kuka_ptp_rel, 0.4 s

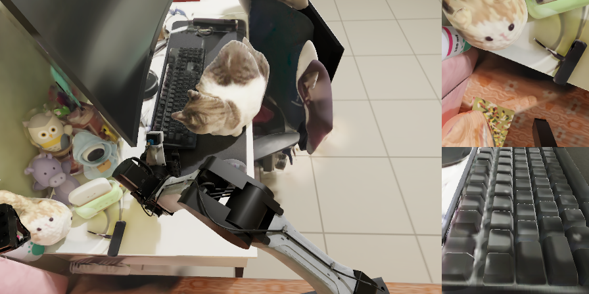R joints 50 146 94 14 57 34, 471 112 15, 92 -21 -34, -23 -97 -1, 59. L joints 34 75 79 -85 5 24, 200 351 228, 19 3 -98, 18 -98 0, 36. Camera 13 -4 695, 54 -5 -84, -17 -98 -5

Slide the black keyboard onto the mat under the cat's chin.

R: PTP_REL {A1 -0.95, A2 1.25, A3 2.14, A4 0.03, A5 -0.39, A6 -1.28}
R: GRIP(60.0)
L: GRIP(36.4)
